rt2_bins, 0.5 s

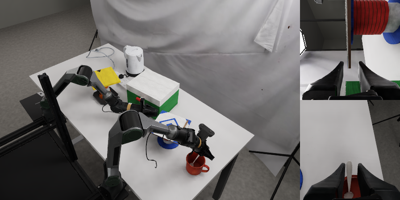R 401 -463 110, 57 -6 -82, -10 -100 0, 22. L 394 -135 110, 57 -82 -1, 0 1 -100, 26. Camera -230 -798 1037, 49 55 -68, 75 -67 0

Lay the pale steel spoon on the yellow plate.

0 130 127 134 127 128 127 255 128 128 128 128 128 128 189
